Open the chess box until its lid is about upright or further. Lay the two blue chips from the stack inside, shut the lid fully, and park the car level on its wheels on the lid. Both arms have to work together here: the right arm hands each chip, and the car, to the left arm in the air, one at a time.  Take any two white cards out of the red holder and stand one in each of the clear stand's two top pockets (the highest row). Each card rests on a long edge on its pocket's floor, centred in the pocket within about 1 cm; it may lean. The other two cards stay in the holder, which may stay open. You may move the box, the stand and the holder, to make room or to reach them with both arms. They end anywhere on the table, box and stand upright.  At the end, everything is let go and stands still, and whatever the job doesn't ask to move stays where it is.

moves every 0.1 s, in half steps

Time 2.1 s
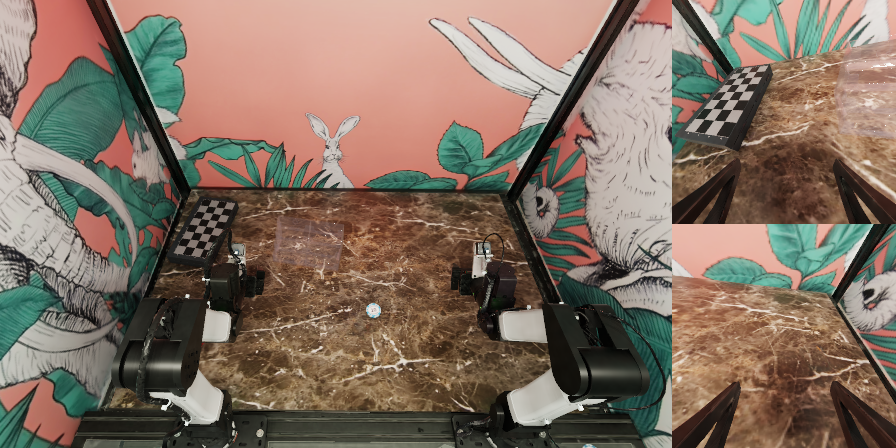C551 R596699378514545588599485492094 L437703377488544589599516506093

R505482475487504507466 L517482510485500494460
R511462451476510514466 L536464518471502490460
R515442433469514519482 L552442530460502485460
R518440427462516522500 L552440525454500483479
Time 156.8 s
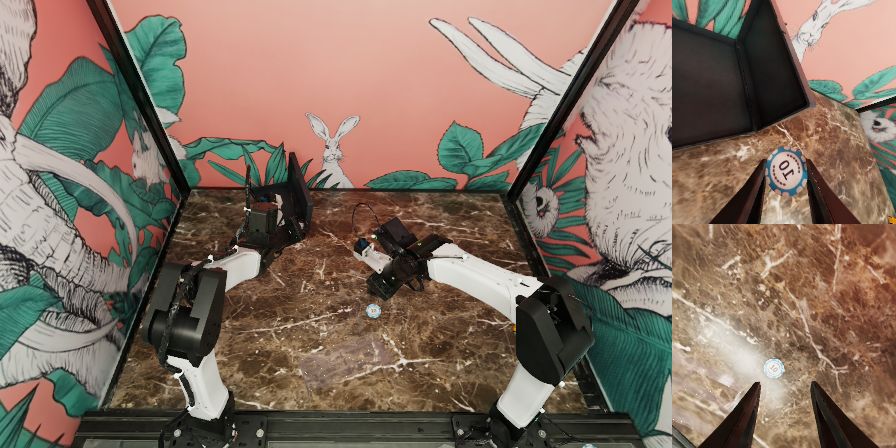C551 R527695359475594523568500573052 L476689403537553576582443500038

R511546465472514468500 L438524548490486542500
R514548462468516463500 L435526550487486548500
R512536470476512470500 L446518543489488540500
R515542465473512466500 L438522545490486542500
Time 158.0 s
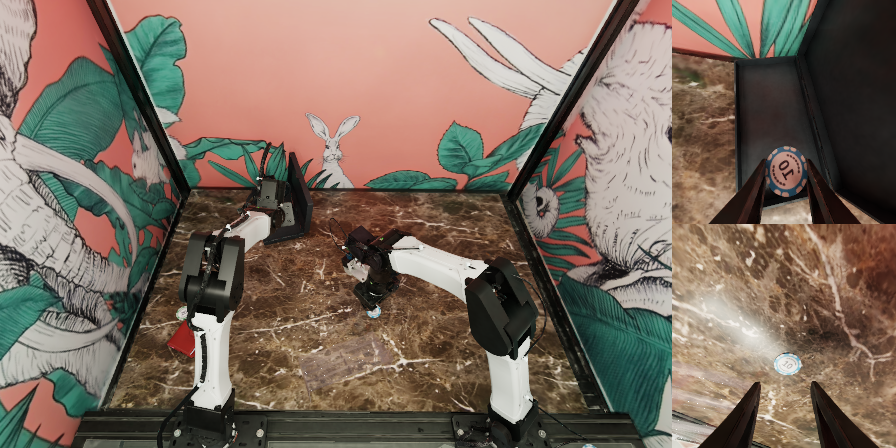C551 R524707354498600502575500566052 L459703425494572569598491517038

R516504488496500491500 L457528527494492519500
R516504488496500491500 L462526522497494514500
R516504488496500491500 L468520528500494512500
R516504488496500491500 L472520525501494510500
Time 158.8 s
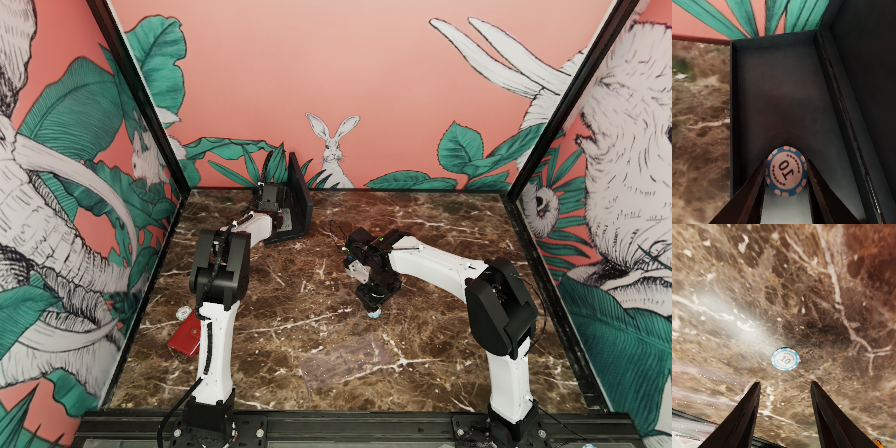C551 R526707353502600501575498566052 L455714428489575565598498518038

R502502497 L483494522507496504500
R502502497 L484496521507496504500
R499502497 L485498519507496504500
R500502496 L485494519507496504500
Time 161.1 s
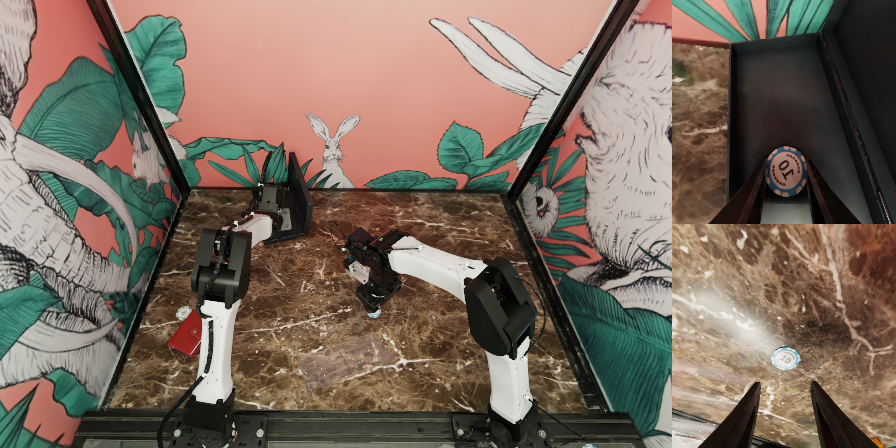C551 R526707353502600501575498566052 L455715431488573567598498519038

L490494506
L491496504
L495500502
hold
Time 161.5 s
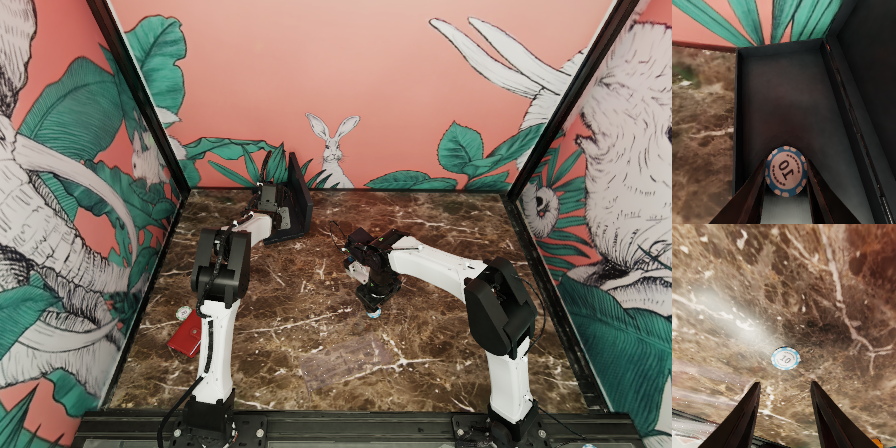C551 R526707353502600501575498566052 L453715431487573567598499520038

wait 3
L500502500
L501506498
L501506498500500500518
L501504498500500500518
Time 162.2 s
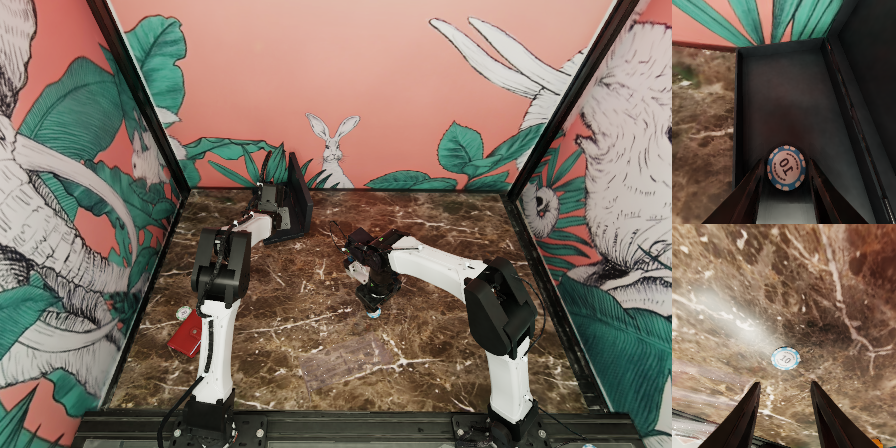C551 R526707353502600501575498566052 L453715431487573567598499520050

L500504500500500500511
hold
hold
hold
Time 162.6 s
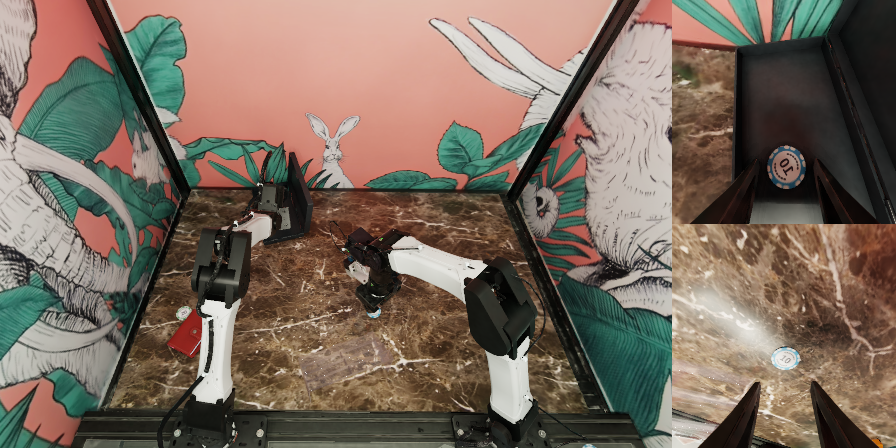C551 R526707353502600501575498566052 L453715431486573567598500520055

L504474489
L507448476
L513426461
L520402449
L531396442507504483500
L545408436513510468500
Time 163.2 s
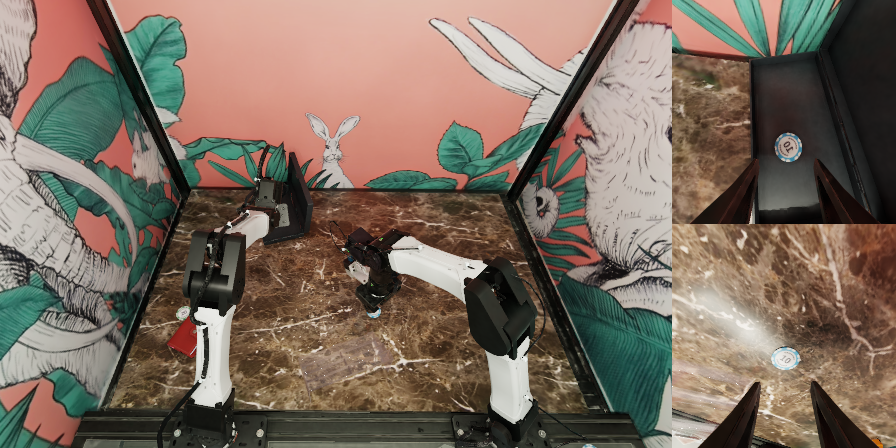C551 R526707353502600501575498566052 L453706427486572568598500520055

L556432429514514455500
L566442432516516447500
L574436438519516442500
L576426442523516439500
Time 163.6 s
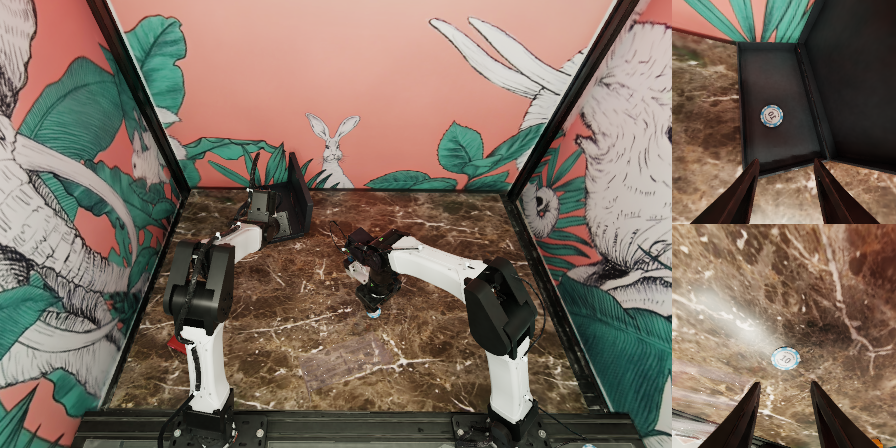C551 R526707353502600501575498566052 L459701413505571571596478515055

L578418443526518439500
L578416443526518437500
L579418441526518437500
L577418440525520436500
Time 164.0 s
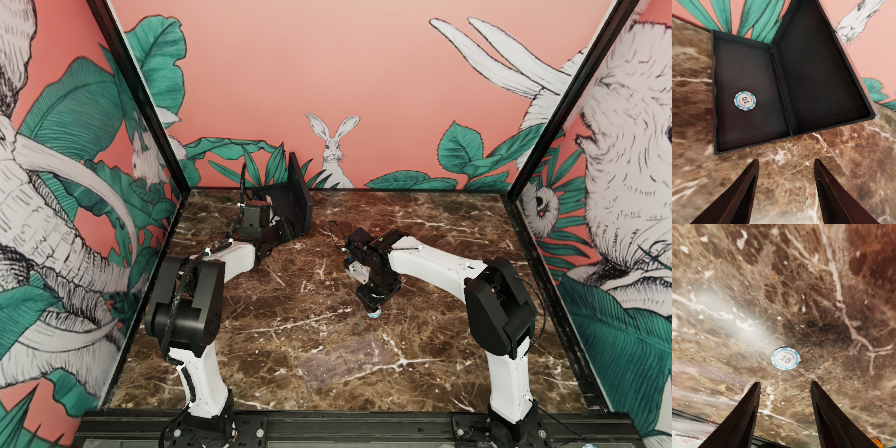C551 R526707353502600501575498566052 L466695404526560576588453507055

L579418437524520438500
L582416436526522439500
L581420438521522438500
L577424440517524438500
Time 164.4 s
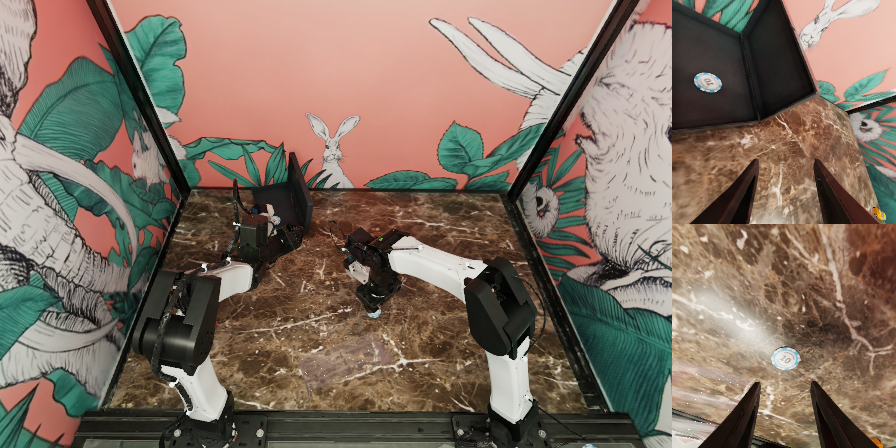C551 R526707353502600501575498566052 L474691396542547577575434499055

R501518498 L569430447507524439500
R502536497 L565434450499528440500
R504548498 L564440449494530441500
R506558494 L564446444490532444500
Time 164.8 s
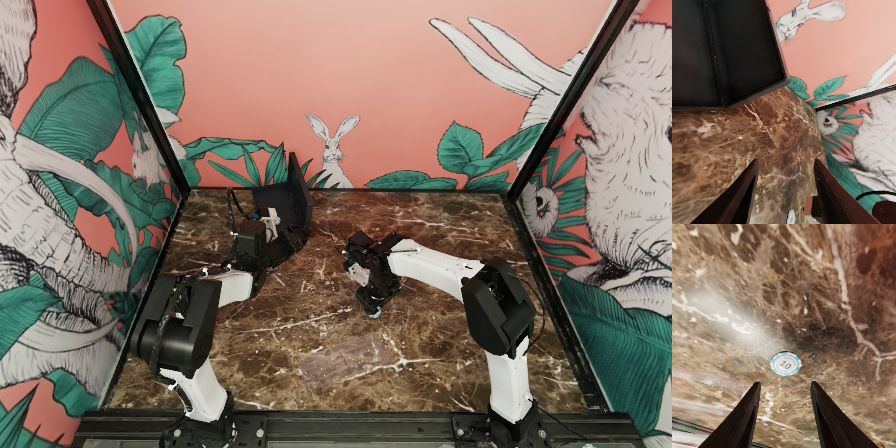C551 R526711352502600501575498566052 L482685391561533572553415495055

R504546498 L561456440486532444500
R503534499 L562462439485534445500
R500526500 L562468439482534446500
R503524499 L562474439481536448500
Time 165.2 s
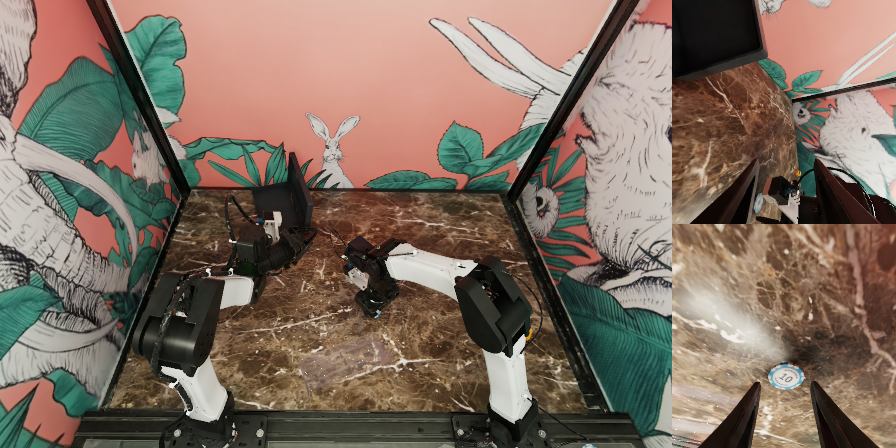C551 R526714353502600501575498566052 L487682387573522565533406496055

R505522496 L547482449486528460500
R506522494 L544480451487528463500
R506520494 L541478452489526466500
R506520494 L541478452489526466500
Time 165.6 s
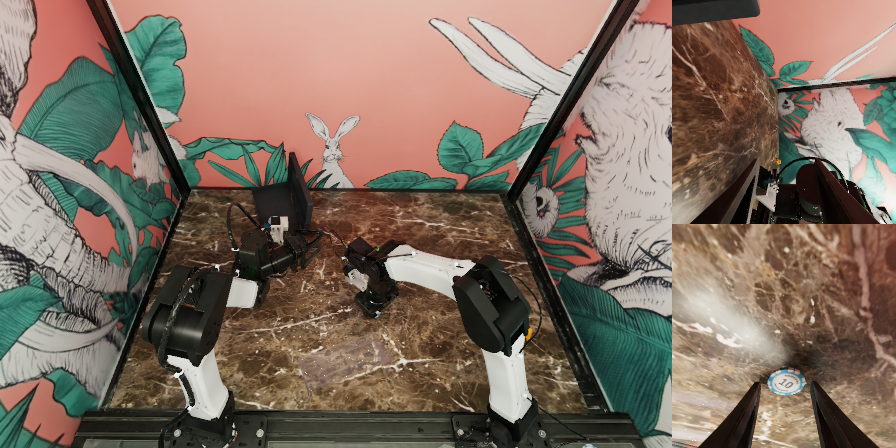C551 R526716353502600501575498566052 L492681383582513556515401501055

R507520492 L532484456491522474500
R507516492 L527484460492520477500
R508514493 L524484461493518480500
R508512493 L525488459493518480500
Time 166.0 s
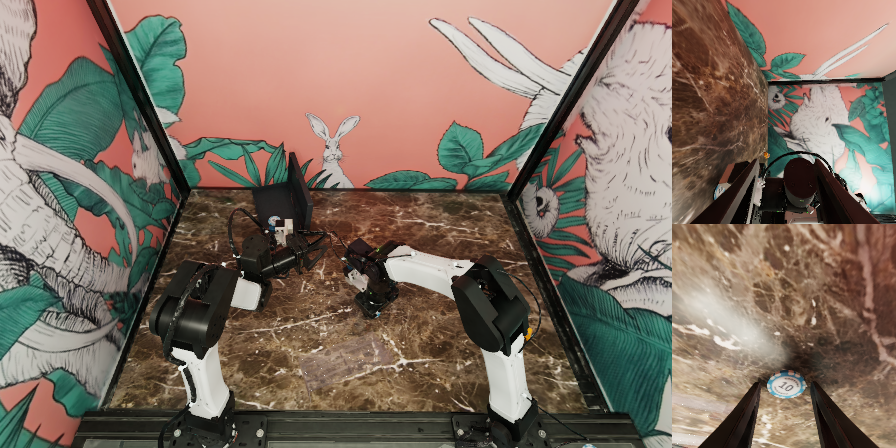C551 R526717353502600501575498566052 L495680381586505551504400504055

R507512492 L526492457490520481500
R508512493 L525494459490520481500
R507512492 L523492463494518483500
R507512492 L520492465495514488500
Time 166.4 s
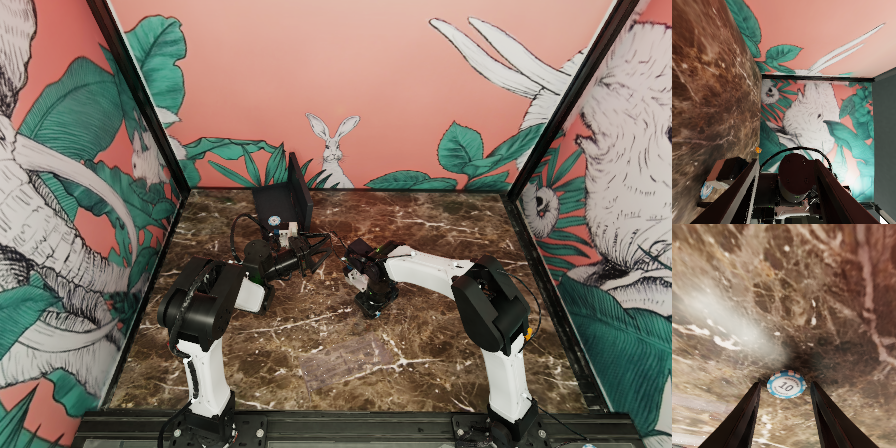C551 R526717353502600501575498566052 L498679379588499547495400507055

R509512492 L515492469498512492500
R508512493 L512494470498510496500
R508512493 L510498474498510496500
R507512492 L510500474497510498500
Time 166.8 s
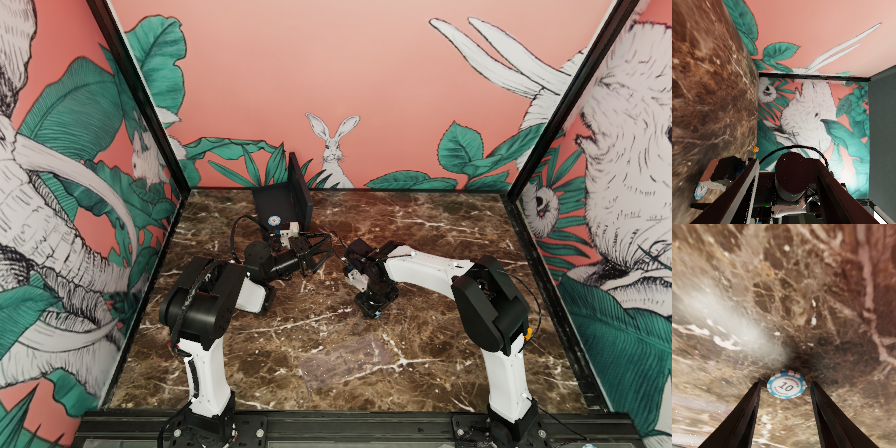C551 R526717353502600501575498566052 L498679379588497547493401507055

R507512492 L510500474497510498500
R507512492 L510502474498510499500
R507512492 L510502474498510499500
R507512492 L510502474498510499500
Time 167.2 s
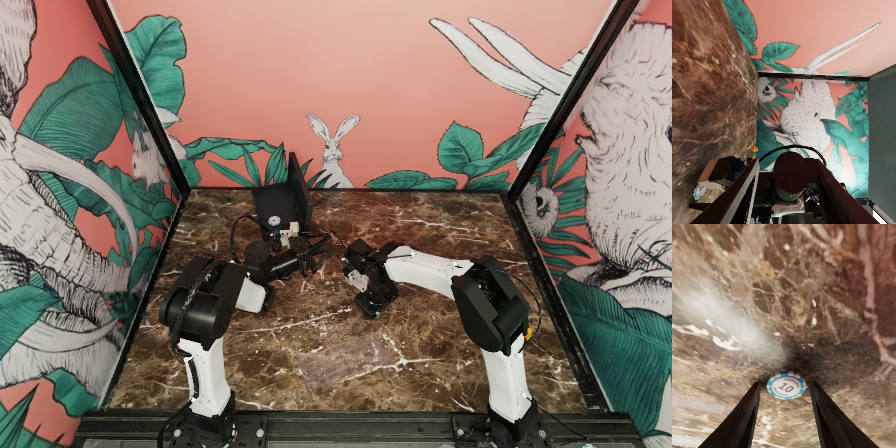C551 R526717353502600502575498566052 L498678379588497546493401507055

R506510494 L510504474497510498500
R506508494 L510504474496510500500
R506508494 L508502477497508501500
R507508492 L508502482498506499500
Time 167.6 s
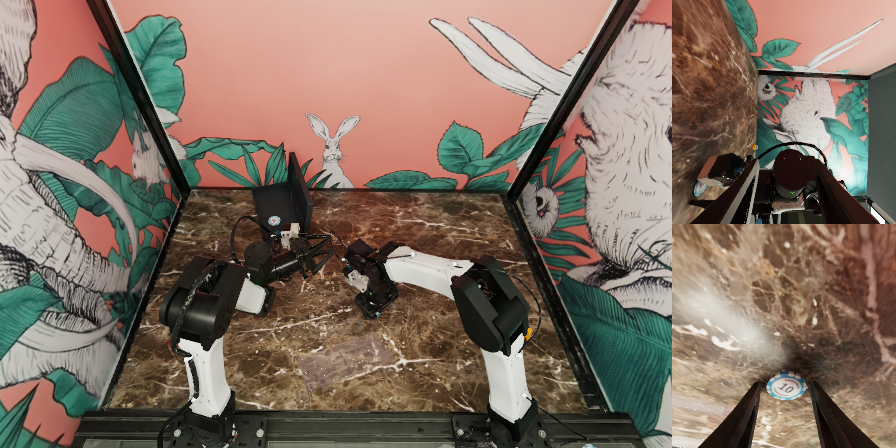C551 R526717353502600502575498566052 L499678378589497545493401508055

R507508492 L507502483498506499500
R507508492 L507500483498506499500
R507508492 L507502483497506501500
R507508492 L507502483497506501500
R508508493 L507502483497506501500
R507508492 L506502485497506501500
R507508492 L507502483497506501500
R507508492 L505500487
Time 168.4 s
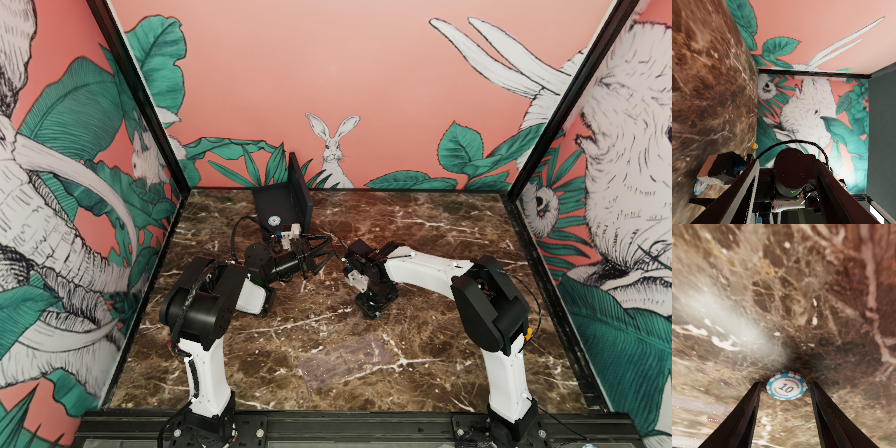C551 R526717353502600502575498566052 L499679377590497544493401508055

R507508492 L504500489
R507508492 L504500489
R507508492 L504500489
R507508492 L504500489
R507508492 L504500489
R507508492 L504500489
R507508492 L502498492
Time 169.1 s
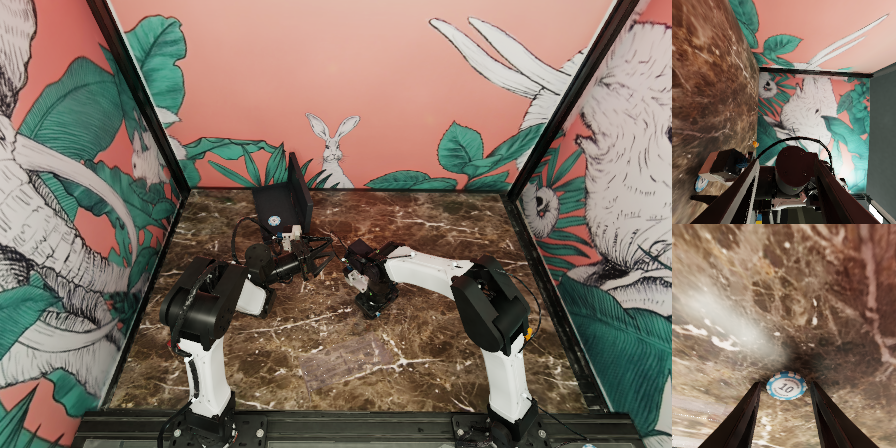C551 R526717353502600502575498566052 L500679376590498543493401509055

R508508493 L501494494
R507508492 L499494497
R507508492 L499492497
R507508492 L499492497
R507508492 L499492497
R507508492 L498492499
R507508492 L498490499
R507508492 L500490500
R507508492497500498495 L500490500
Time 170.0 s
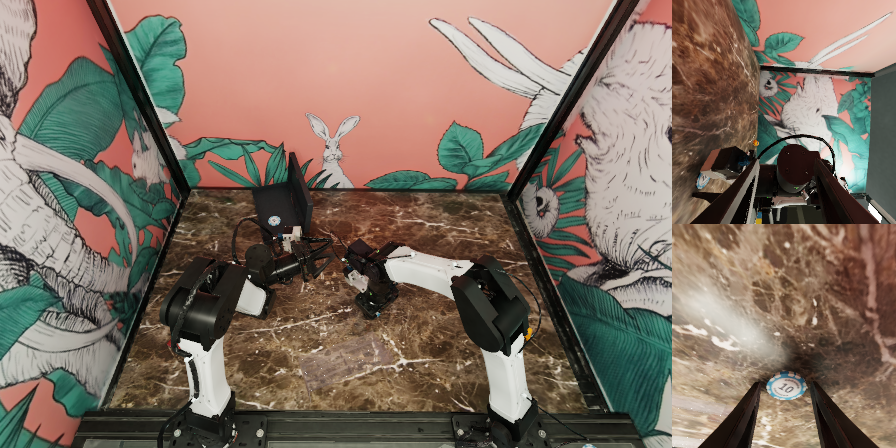C551 R526717353502600502575498566051 L500680376590498543493401510055

R507508492497500498495 L500490500
R507508492497500498494 L500490500
R507508492497500498494 L500490500
R506508494497500498494 L500490500
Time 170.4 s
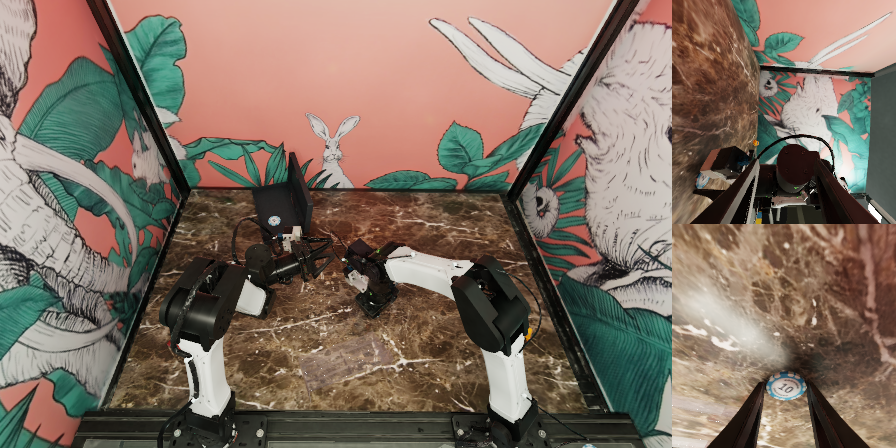C551 R526717353502600502575497566043 L500679376590498543493401509055

R506508494497500498494 L500492500
R506508494497500498494 L500496500
R506508494497500498494
R506508494497500498494
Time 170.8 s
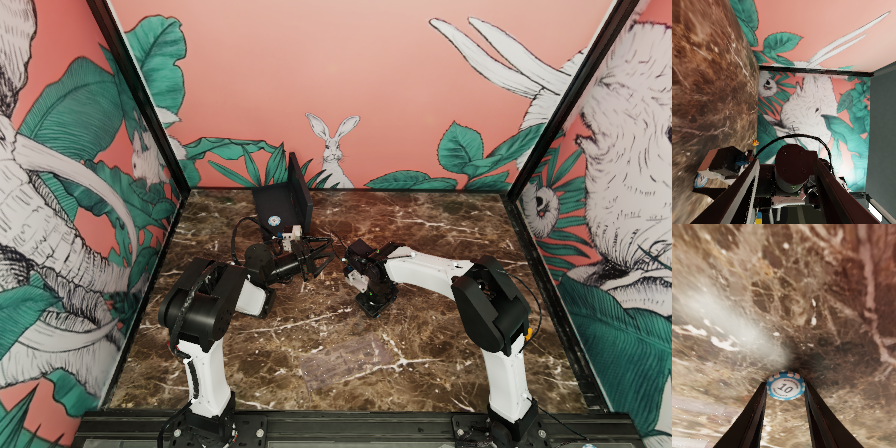C551 R526717353502600502575497566039 L500679376590498543493401509055

R506508494497500498495
R506508494497500498495
R504508493497500498507
R504508493
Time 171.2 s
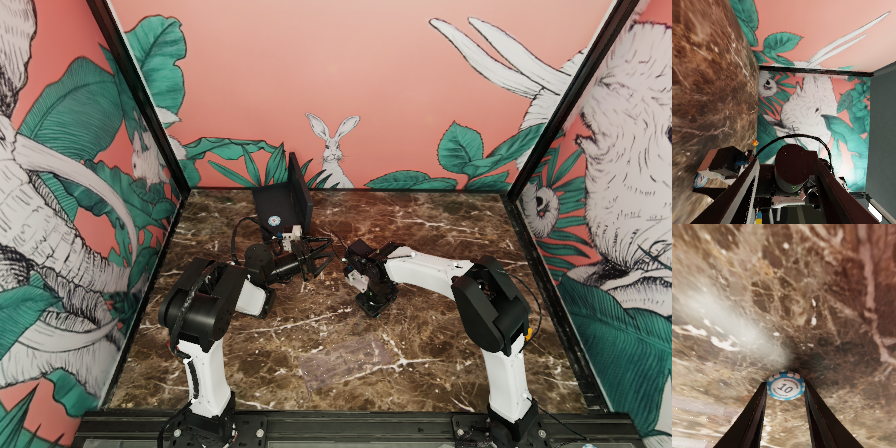C551 R526717353502600502575497566039 L500679376590498543493401509055

R506508494
R506508494
R506508494
R506508494
R506508494
R506508494
R506508494
R506508494
R506508494
R504508493
R506508494
R507486492501498503500
R510464490506494506500
R513442489508492509500
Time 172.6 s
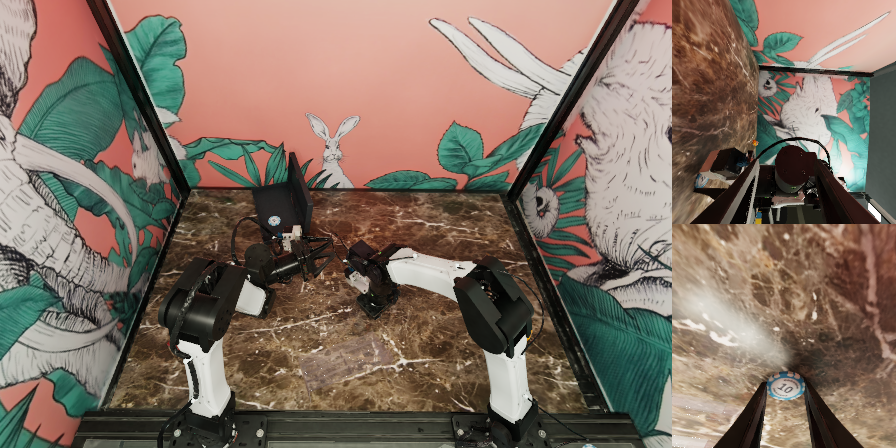C551 R528717351502600502574497567039 L500679376590498543493401509055

R512422495512490511500
R501406514521488523500
R494400527530484533500
R493406537535482540500
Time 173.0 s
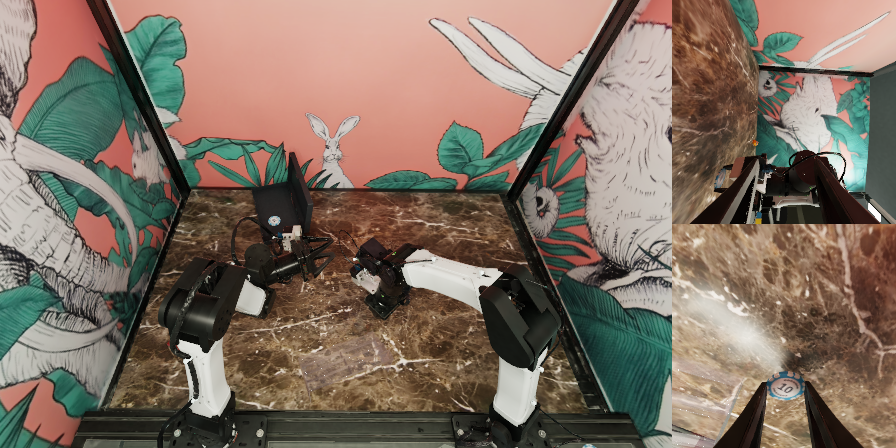C551 R530710349497600507571497570039 L500679376590498543493401509055

R486410549538482547500
R477412556540480550500
R473410560542478551500
R468406560544476552500
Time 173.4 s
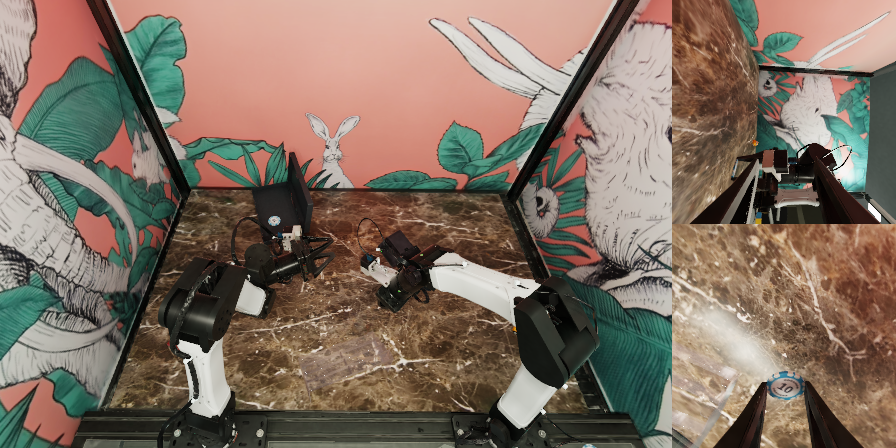C551 R533702354477595520567500574039 L500679376590498543493401509055

R467402559547476552500
R463400557548476553500
R459398557550476554500
R453396559548476557500
